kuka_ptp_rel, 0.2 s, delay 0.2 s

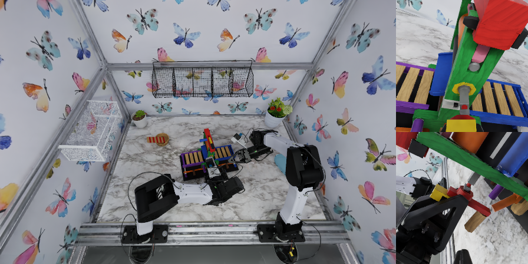R joints 9 113 78 -72 -71 -46, 291 -96 152, -23 93 -29, 55 -13 -83, 0. L joints -71 106 60 -5 -70 -67, 278 -11 136, 96 10 -27, 18 -94 29, 19. Camera -117 68 881, 63 0 -78, -1 -100 0

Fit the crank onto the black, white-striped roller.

R: PTP_REL {A1 0.02, A2 -0.13, A3 -0.02, A4 -0.01, A5 0.13, A6 0.18}
L: PTP_REL {A1 0.01, A2 0.07, A3 -0.08, A4 0.25, A5 0.34, A6 0.15}
L: GRIP(0.0)
